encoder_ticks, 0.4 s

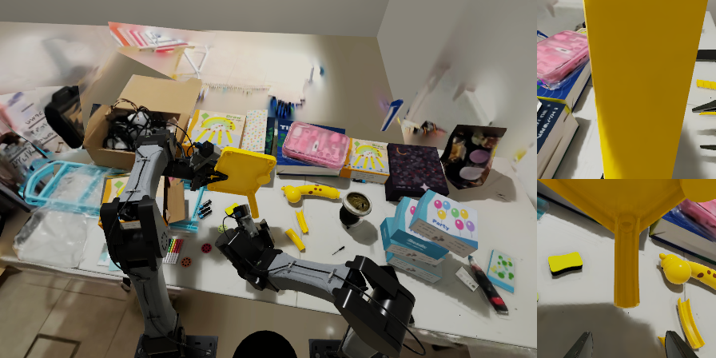R joints 58 96 53 -4 51 16, 316 34 128, 89 -4 -46, 15 -92 36, 54. L joints 8 119 110 -80 68 90, 421 134 229, 14 -91 -38, -99 -14 -2, 12. Camera -72 10 849, 62 -1 -79, 2 -100 3
2712,3136,2650,2003,2626,2225,54,2142,3407,3297,1143,2819,3075,12

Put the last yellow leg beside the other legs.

2712,3147,2659,2034,2651,2197,55,2142,3407,3297,1143,2819,3075,0
